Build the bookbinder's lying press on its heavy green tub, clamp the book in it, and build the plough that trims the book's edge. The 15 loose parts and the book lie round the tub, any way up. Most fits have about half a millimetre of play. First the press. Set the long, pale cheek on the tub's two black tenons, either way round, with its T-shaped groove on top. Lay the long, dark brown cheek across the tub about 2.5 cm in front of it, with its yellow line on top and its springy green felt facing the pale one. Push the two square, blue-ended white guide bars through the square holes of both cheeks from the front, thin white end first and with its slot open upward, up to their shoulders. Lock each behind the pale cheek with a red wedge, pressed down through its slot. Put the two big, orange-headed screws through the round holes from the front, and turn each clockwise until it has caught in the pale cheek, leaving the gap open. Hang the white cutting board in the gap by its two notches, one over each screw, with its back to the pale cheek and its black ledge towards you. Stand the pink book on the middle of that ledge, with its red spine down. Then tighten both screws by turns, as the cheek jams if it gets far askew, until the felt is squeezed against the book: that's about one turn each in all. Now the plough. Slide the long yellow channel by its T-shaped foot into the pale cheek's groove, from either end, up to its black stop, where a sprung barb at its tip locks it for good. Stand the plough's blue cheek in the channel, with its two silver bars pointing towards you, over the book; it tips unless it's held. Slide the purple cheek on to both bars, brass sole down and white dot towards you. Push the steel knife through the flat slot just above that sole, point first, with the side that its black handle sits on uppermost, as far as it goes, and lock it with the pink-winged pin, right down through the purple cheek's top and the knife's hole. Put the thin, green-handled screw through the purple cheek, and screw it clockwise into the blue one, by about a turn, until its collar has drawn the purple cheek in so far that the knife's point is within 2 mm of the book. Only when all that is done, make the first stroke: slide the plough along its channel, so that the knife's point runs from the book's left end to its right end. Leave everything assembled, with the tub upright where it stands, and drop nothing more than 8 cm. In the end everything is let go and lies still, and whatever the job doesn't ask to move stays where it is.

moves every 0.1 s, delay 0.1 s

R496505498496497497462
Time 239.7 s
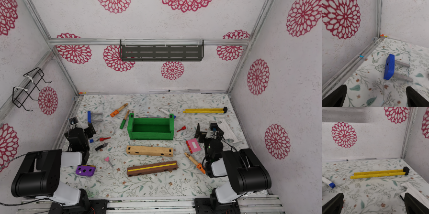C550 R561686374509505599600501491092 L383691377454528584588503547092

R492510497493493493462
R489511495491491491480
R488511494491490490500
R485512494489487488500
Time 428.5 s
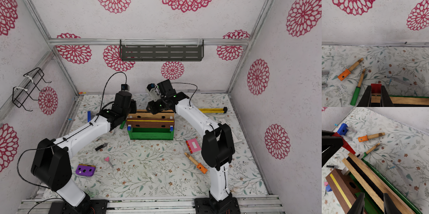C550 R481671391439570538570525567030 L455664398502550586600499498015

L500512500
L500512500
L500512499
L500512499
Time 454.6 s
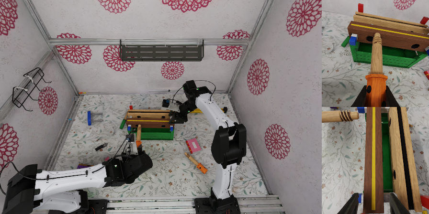C550 R508675375436577501502500600048 L470680340506549587599487500026

L484522494497502512490
L485519499498502511490
L484519502498501511490
L487513503499501508490
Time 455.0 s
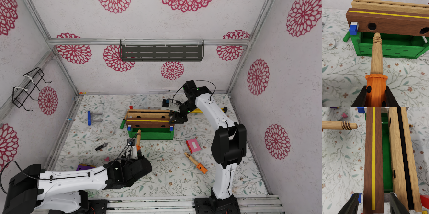C550 R508675375436577501502500600048 L468687337505553584600495497026

L490505506501499505490
L491501507503499504490
L491497509504498503490
L491497509504498503490
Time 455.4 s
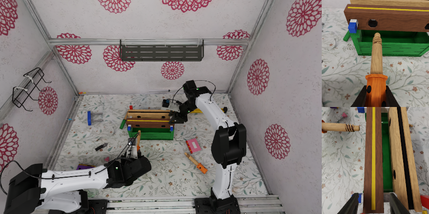C550 R508675375436577501503500600048 L467688339505554584600497496026

L490497509504497503490
L491498507503497504490
L491499505503498504490
L491499504502498504490
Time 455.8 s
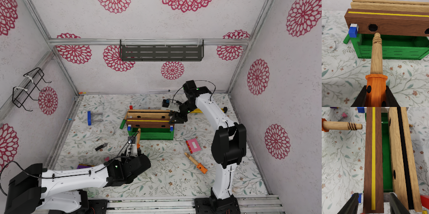C550 R508675375436577501503500600048 L467688340505553585600497496026

L491498503503498503490
L491498503502497503490
L491498502502498503490
L491499502502498503490
L491499502502498503490
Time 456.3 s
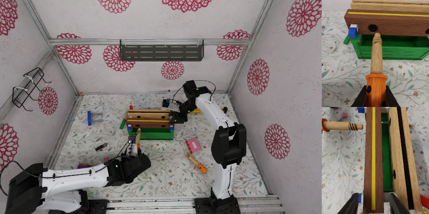C550 R508675375436577501503500600048 L467688341505553585600498496026

L492499502502498502490
L493498501502498502490
L495497501
L497497500
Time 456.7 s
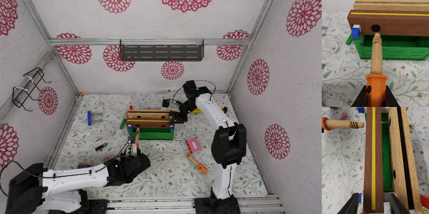C550 R508675375436577501503500600048 L466688341502552585600500497026

L498498500
hold
hold
hold
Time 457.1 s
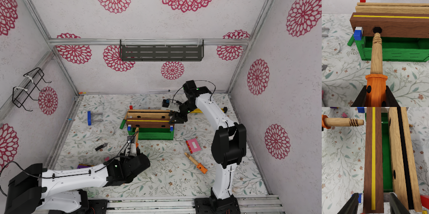C550 R508675375436577502503500600048 L465687342502551586600500498026

hold
R494511503500502499500
R489519505500503499500
R489522505500504498500
R488524503498503498500
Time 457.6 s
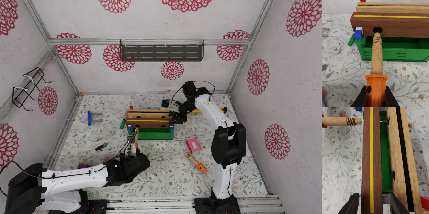C550 R507678376437577503504500600048 L465687342501551586600501498026

R490522503
R491522502
R494518500
R494514499498500499500
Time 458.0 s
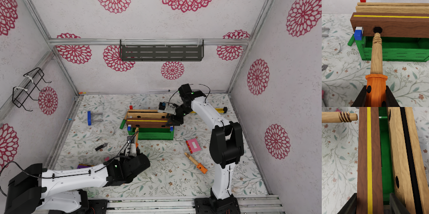C550 R505683376438578503505501600048 L465687342501551586600501498026

R494512499
R495511498
R493505497500499502500
R492498495501498503500
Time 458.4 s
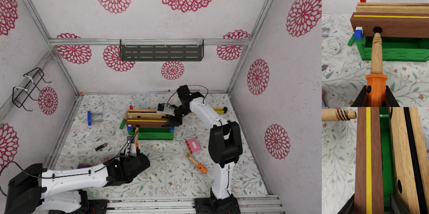C550 R503685377438579502505501600048 L465687342501551586600501498026

R493499494500498503500
R494497494500498503500
R495498495500498503500
R495497495500499503500
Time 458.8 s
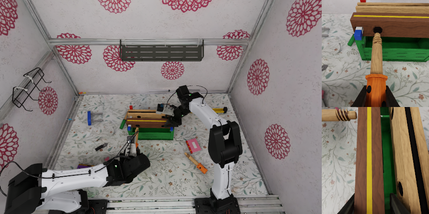C550 R503685376438578502504500600048 L465687342501551586600501498026

R495497495500499503500
R495497495500499503500
R496497495
R497495497
R498494498
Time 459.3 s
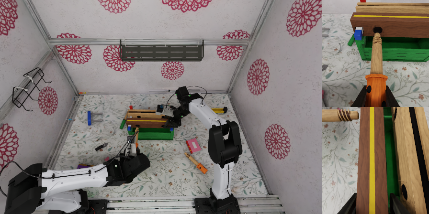C550 R502686375437578501504502600048 L465687342501551586600501498026

R499493500
R500495500
hold
hold
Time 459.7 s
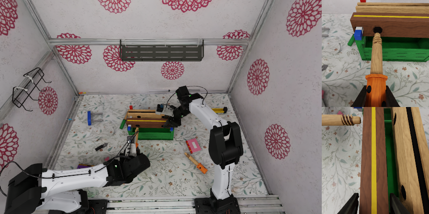C550 R501684375436577502503500600048 L465687342501551586600501498026

hold
R501501500500500499495
R501501500500500500495
R501501500500500500492
R501501500500500499492
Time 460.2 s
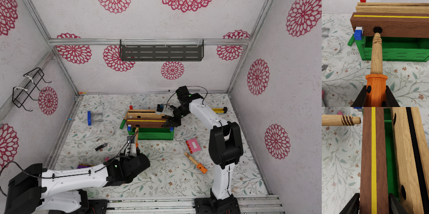C550 R501684375436577502503500600043 L465687342501551586600501498026

R501501500500500499492
R501501500500500500492
R501501500500500500492
R501501500500500500492
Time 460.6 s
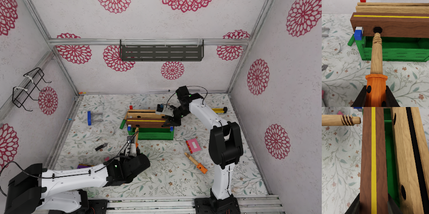C550 R501684375436577502503500600034 L465687342501551586600501498026

R501501500500500500495
R501501500500500500495
R501501500500500500506
hold
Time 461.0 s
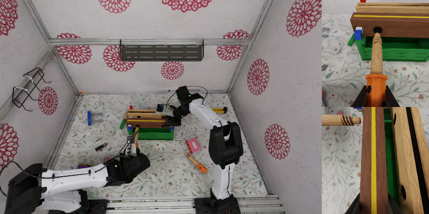C550 R501684375436577502503500600034 L465687342501551586600501498026

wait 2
L502498502
L503497504500501499490
L504495506
L505494508501501498490
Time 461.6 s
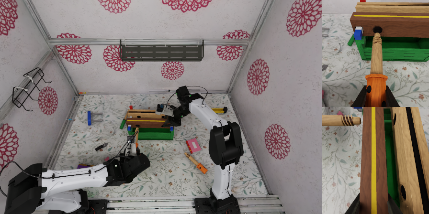C550 R501684375436577502503500600034 L465688342501552586600501498026

L506493509
L507492510502501497490
L508491511502500497490
L508492509502501497490
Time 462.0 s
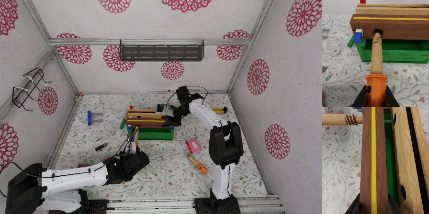C550 R501684375436577502503500600034 L465687344502551586600501498026

L506495508501500498490
L505498507500500499490
L502501507
L503502506500500500490
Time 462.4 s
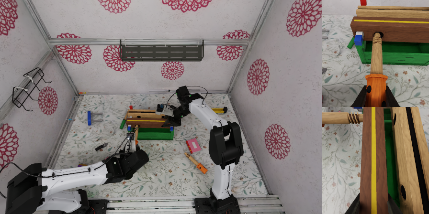C550 R501684375436577502503500600034 L464687345502551586600500498026

L504501505
L503502504
L503502504
L503502504
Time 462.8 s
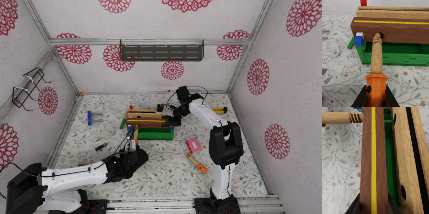C550 R501684375436577502503500600034 L464687346502551586600500498026

L503502504
L503501503
L503500503
L502499502
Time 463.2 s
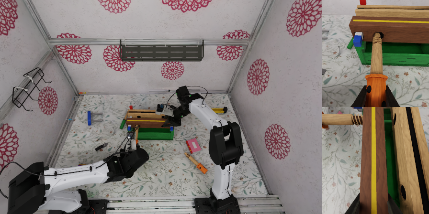C550 R501684375436576502503500600034 L465688346501551586600501498026

L502498502
L502498502
L501498502
L501498502
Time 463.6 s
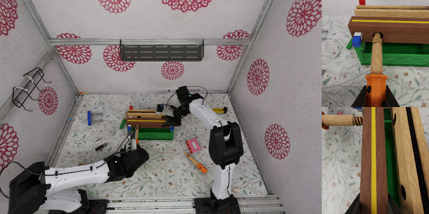C550 R501684375436576502503500600034 L465688347501551586600500498026

L501498501
L501498501
L502498504
L503498507
L503498506
L503498506
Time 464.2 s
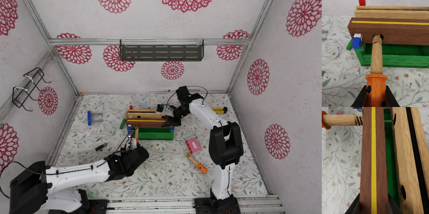C550 R501684375436576502504500600034 L465688348501551586600501498026

L503497508
L503497511
L500500500500500500490
R500501498 L500500500
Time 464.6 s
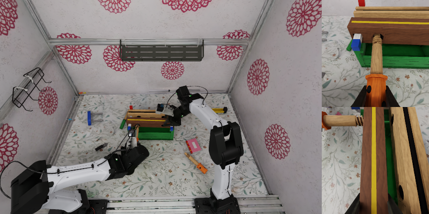C550 R501684376435576503504499600034 L465688349501552586600502498026

R500500497
R500501497
R500501497 L498499496
R500500497 L496499493501499500490
R500500498 L495499493
R500501498 L493500492
R500501498 L491501491
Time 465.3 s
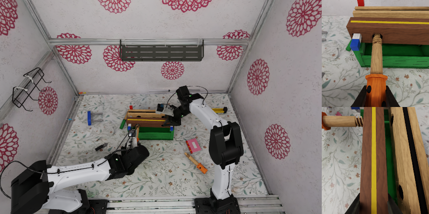C550 R501684376435576503504499600034 L465688349501552586600501498026

R500500498 L493500493
R500500498 L495499495501498500490
R500500498 L497498497501499499490
L497498497
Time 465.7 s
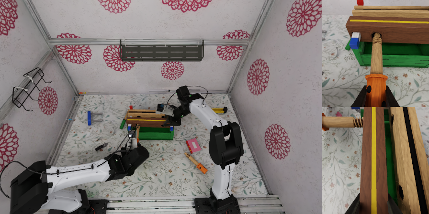C550 R501684376435576503504499600034 L466688348502552586600500497026

L497498497
L497498497
L497498497
L497498498
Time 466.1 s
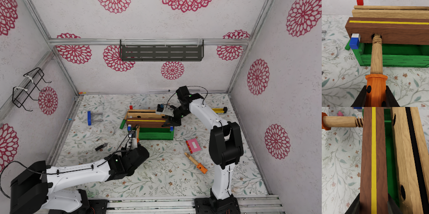C550 R501684375435576502503500600034 L466688348502552586600500497026

L496499498
R500500502 L496500499
R500500503 L496501499
R500500503 L497502500
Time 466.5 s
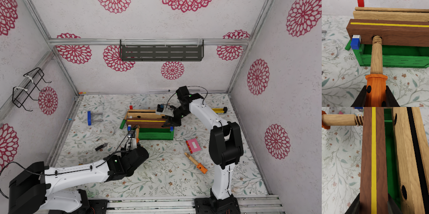C550 R501684375435576502503501600034 L466687348503551586600499498026

R500500503 L498502500
R500500503
R500500503
R500500503
R500500503
R500500503
R500500502
R500500502
R500500502
R500500502
R500500502
R500500502
R500500502
R500500502
R500500502
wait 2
L501500500
hold
L501500499
hold
L502500499
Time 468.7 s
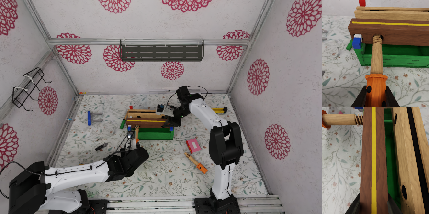C550 R501684375435576502503501600034 L465687348502551586600500498026

L502499500
L502499500
L502499500
L502499500
L502499500
L502499500
hold
L501499501
L501498501
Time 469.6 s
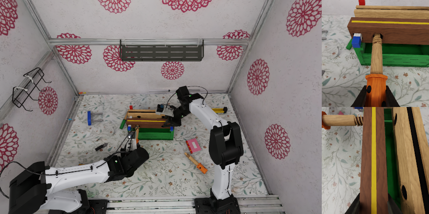C550 R501684375435576502503501600034 L465688347502551586600500498026

L501498501
L501498501
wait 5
L500499501
hold
L500500501
L500500501
hold
L501500501
hold
L501500502
L501499502
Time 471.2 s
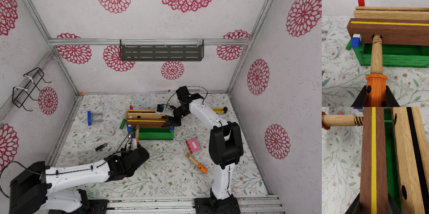C550 R501684375435576502503501600034 L465687347502551586600500498026

L501499502
L501499502
L501499502
L501499502
L501499502
hold
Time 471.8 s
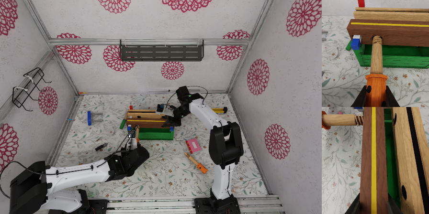C550 R501684375435576502503501600034 L466687348502551586600500498026

L501500501
hold
L501500501
hold
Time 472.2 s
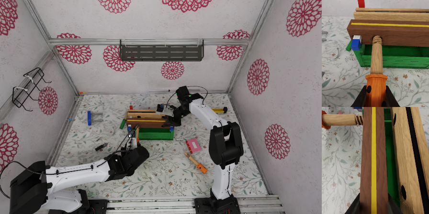C550 R501684375436576502503500600034 L465687348502551586600500498026

L501500502
L502499503
L502499504
L502499505
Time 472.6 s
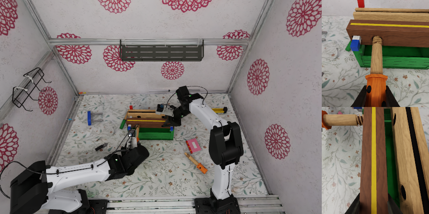C550 R501684375436576502504500600034 L466687349502551586600500498026

L501499505
L501499505
L502499506
L502499506
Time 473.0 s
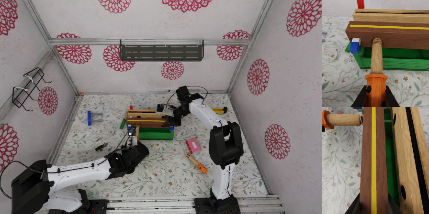C550 R501684375436576502504500600034 L466687351502551586600500498026

L502498507
L502498507
L502498508
L502498509
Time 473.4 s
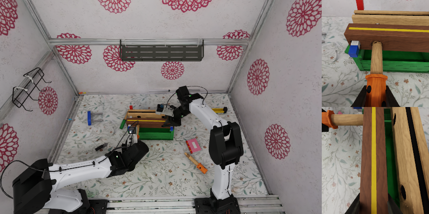C550 R501684375436576502504500600034 L466687353501551586600500498026

L502499506
L502499506
L503499507
L502499506
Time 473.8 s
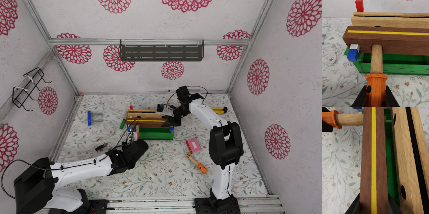C550 R501684375436576502504500600034 L466687355501551586600500498026

L502499506
L502498506
L502498505
L503499506
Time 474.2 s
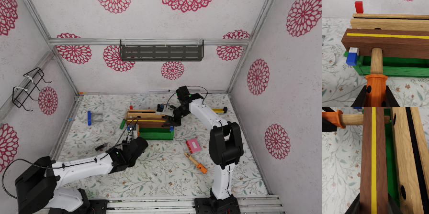C550 R501684375436576502504500600034 L465687357501551586600500498026

L503499507
L502499506
L502499506
L502499506
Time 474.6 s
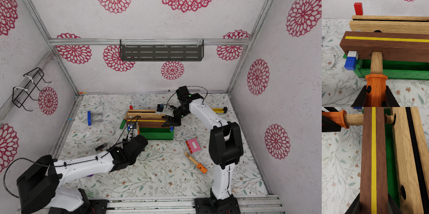C550 R501684375436576502504500600034 L466687359501551586600500499026

L502499507
L502499507
L502499506
L502499505
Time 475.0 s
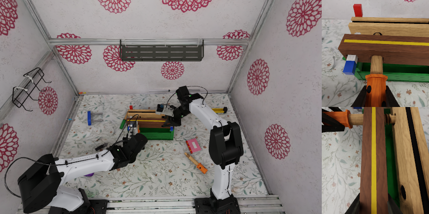C550 R501684375436576502504500600034 L465687361501551586600500498026

L502499503
L502499502
L502499502
L502499502
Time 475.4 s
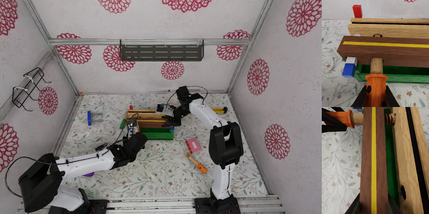C550 R501684375436576502504500600034 L466687362501551586600500498026

L501499502
L501499502
L501499502
L501499501
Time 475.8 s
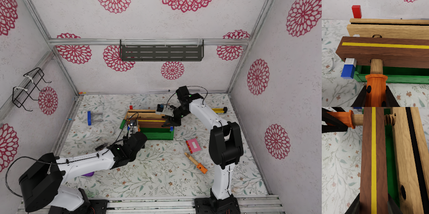C550 R501684375436576502504500600034 L466687363502551586600500498026

L500499501
L500499501
L500499502
L500499502
L500499502
L500499502
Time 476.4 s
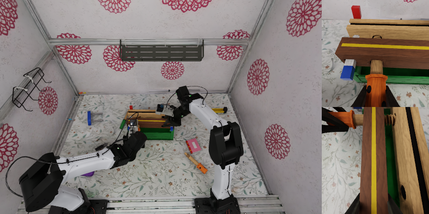C550 R501684375436576502504500600034 L466687363502552586600500498026

L501499502
hold
L501499502
L501499503
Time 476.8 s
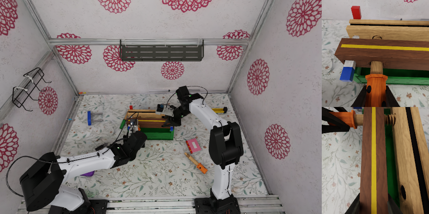C550 R501684375436576502504500600034 L466687363502552586600500498026

L501499504
L501499505
L501498506
L502499507
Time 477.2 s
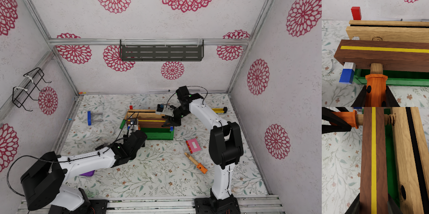C550 R501684375436576502504500600034 L466687365502552586600500498026

L501499507
L501498507
L501498506
L501499506
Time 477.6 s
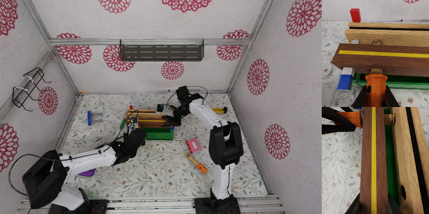C550 R501684375436576502504500600034 L466687367502552586600500498026

L501499506
L501499505
L501499504
L501499504
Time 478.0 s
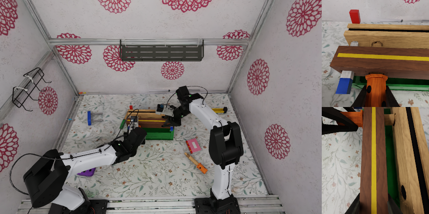C550 R501684375436576502504500600034 L466687368502552586600500498026

L500500500
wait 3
L500500500500500500518
L500500500500500500518
L500500500500500500516
L499502499
L498503498
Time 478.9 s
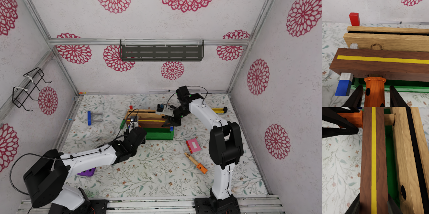C550 R501684375436576502504500600034 L466686368502550586600499498042

L498504498
L496500496506498498500
L494497493513495494500
L492501492518494492500
L494500493520494490500
